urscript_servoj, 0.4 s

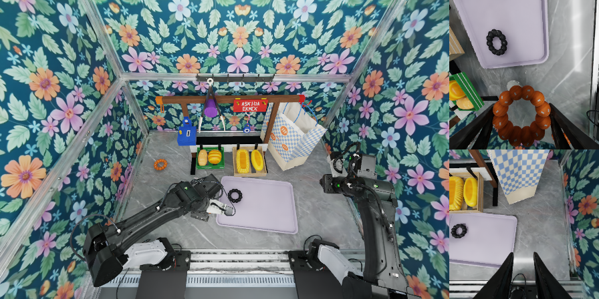R joints -13 55 69 -69 -9 -10, 232 -334 256, 56 1 -83, 0 -100 -1, 33. L joints -50 66 57 -61 -6 58, 177 137 153, 30 -14 -94, -90 27 -33, 75. Camera -127 72 901, 63 -1 -78, 0 -100 1
servoj([-0.2339, 0.9669, 1.2060, -1.2059, -0.1534, -0.1781]) # right
rq_move(164) # right
servoj([-0.8664, 1.1574, 1.0007, -1.0710, -0.1108, 1.0200]) # left
rq_move(47) # left

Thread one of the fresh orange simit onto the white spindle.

rq_move(166) # right
servoj([-1.0220, 1.3248, 1.1363, -1.0920, -0.6091, 0.7910]) # left
rq_move(60) # left
